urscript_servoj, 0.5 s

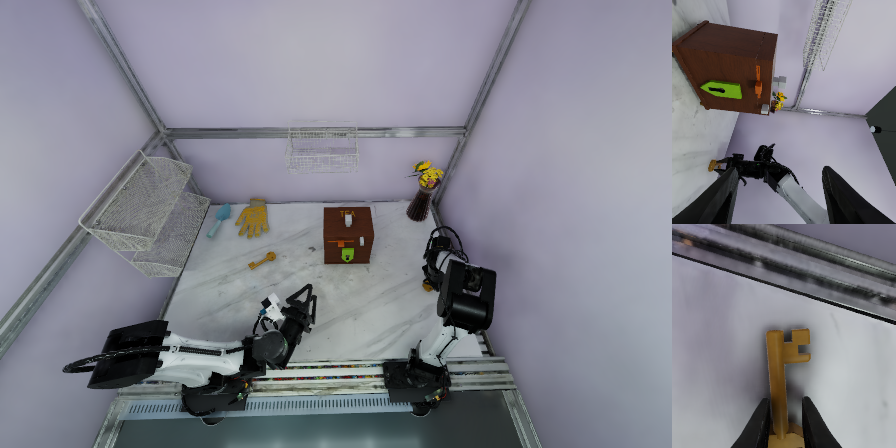R joints -19 102 56 -32 16 52, 301 -452 17, 9 -31 -95, -95 -30 1, 23. L joints -83 75 22 52 -58 -97, 179 15 227, 90 -43 0, 6 12 99, 64. Camera -109 -49 904, 63 -2 -78, -3 -100 0
servoj([-0.3339, 1.7781, 0.9712, -0.5630, 0.2731, 0.9021]) # right
rq_move(194) # right
servoj([-1.4418, 1.3022, 0.3903, 0.9118, -1.0075, -1.6980]) # left
rq_move(86) # left

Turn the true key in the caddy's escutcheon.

servoj([-0.3301, 1.7897, 0.9761, -0.5488, 0.2684, 0.9078]) # right
rq_move(191) # right
rq_move(83) # left
